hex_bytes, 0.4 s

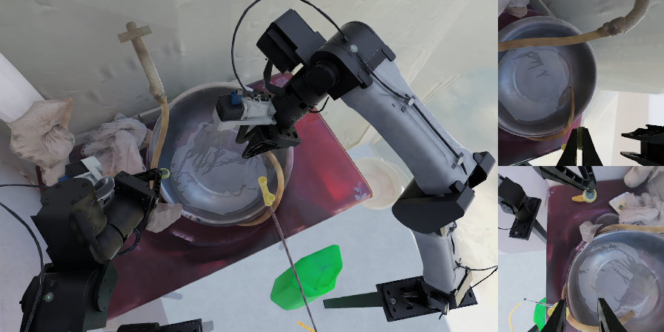R -7 489 267, -63 74 -25, -34 3 94, 31. L -168 511 220, 26 48 84, 37 -85 37, 7. Camera 771, 0 91 42, 100 0 0

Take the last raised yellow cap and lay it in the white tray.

8097FA7FB800800800AAEAB84CA8CAA2BB8F4DDFE6
